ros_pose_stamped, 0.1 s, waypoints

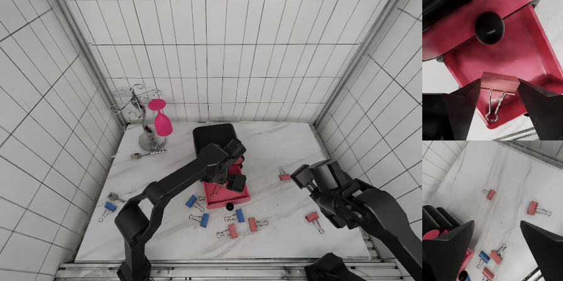R 214 -265 235, 56 -13 -82, -68 -64 -36, 67. L 295 25 139, 20 -7 -98, -34 -94 0, 48. Camera -41 58 802, 64 0 -77, 0 -100 0
right_pose: {position: {x: 0.2144, y: -0.2650, z: 0.2345}, orientation: {x: -0.856, y: 0.421, z: -0.293, w: 0.067}}
right_gripper: {position: 0.0675}
left_pose: {position: {x: 0.2946, y: 0.0248, z: 0.1391}, orientation: {x: 0.980, y: -0.170, z: 0.106, w: 0.017}}
left_gripper: {position: 0.0483}

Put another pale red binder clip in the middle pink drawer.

right_pose: {position: {x: 0.2144, y: -0.2650, z: 0.2347}, orientation: {x: -0.855, y: 0.422, z: -0.294, w: 0.069}}
left_pose: {position: {x: 0.2953, y: 0.0239, z: 0.1272}, orientation: {x: 0.980, y: -0.170, z: 0.105, w: 0.017}}
left_gripper: {position: 0.0360}
